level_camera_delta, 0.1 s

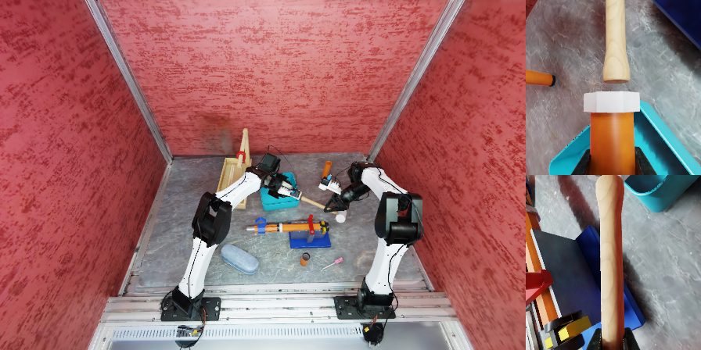R 271 786 465, -64 75 -14, 42 50 76, 15. L 117 780 550, 68 72 13, -42 53 -73, 28. Camera 888, 0 77 64, 100 0 0

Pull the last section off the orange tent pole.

R498497504501500500485 L500500500500500500472
